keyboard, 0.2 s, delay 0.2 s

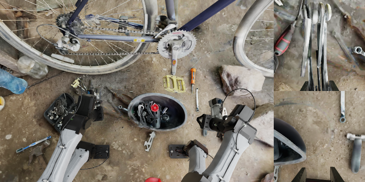R 323 774 101, -23 92 31, 95 28 -12, 35. L -197 804 149, 7 94 34, 99 -11 10, 28. Camera 910, 1 95 31, 100 -1 0

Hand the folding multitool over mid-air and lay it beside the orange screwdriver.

R> a15 r6 w6 i1 j3 z7 L> d8 r2 s2 l3 x28
